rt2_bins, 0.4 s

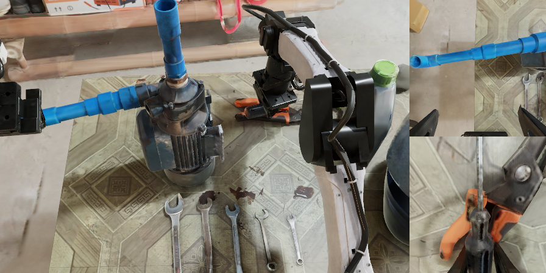R 507 -183 36, 11 3 -99, -95 -30 -12, 29. L 273 274 296, 43 -2 -90, 1 -100 3, 92. Camera -135 6 774, 61 -4 -79, -6 -100 0

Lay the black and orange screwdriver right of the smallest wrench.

0 129 129 169 130 121 128 255 128 128 128 128 128 128 0
